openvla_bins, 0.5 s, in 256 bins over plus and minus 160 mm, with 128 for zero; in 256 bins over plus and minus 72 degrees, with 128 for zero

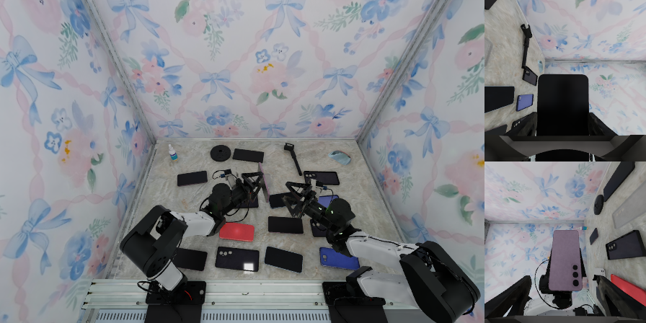R 161 110 780, -76 -50 41, 0 63 78, 91. L 65 70 815, 77 -49 41, 0 -64 -77, 68. Camera 885, 0 -63 -78

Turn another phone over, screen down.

128 127 127 128 128 128 255 129 128 128 128 128 128 76
